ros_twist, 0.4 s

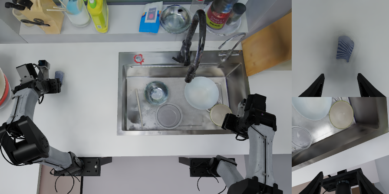R 171 -371 319, -1 0 -100, -40 -92 0, 65. L 380 448 267, 40 2 -92, 5 -100 0, 65. Camera 72 0 1239, 25 0 -97, 1 -100 0

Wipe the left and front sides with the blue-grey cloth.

right_twist: {linear: {x: 0.000, y: 0.000, z: 0.000}, angular: {x: 0.00, y: 0.00, z: 0.00}}
right_gripper: {position: 0.066}
left_twist: {linear: {x: -0.002, y: -0.004, z: 0.000}, angular: {x: 0.00, y: 0.01, z: 0.02}}
left_gripper: {position: 0.066}
